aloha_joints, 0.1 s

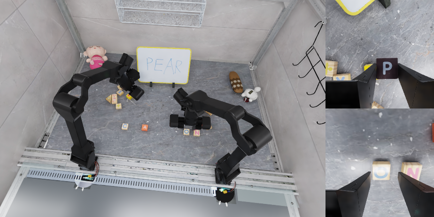R joints 39 93 58 -57 0 38, 203 -142 39, -2 -2 -100, 2 -100 2, 39. L joints -17 107 77 -42 7 19, 388 165 61, 26 -21 -94, -61 -79 1, 26. Camera -184 -38 819, 53 3 -84, 9 -100 2
[-0.299, 1.865, 1.340, -0.733, 0.124, 0.338, 0.30, 0.674, 1.625, 1.011, -0.989, 0.007, 0.659, 0.46]

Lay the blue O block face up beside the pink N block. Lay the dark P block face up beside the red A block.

[-0.500, 1.728, 1.164, -0.672, -0.002, -0.031, 0.22, 0.553, 1.599, 1.052, -1.043, 0.011, 0.447, 0.52]
